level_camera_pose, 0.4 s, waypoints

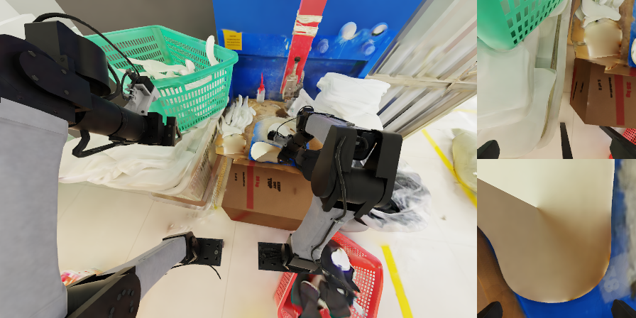R 195 551 350, -18 97 14, 50 -3 86, 91. L -221 272 241, 3 87 49, 100 0 -6, 92. Camera 583, -4 86 51, 100 4 0
R549638337482597514550497586091 L445568310503587549600500494092

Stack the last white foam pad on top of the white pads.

R549641337480597511551501586092
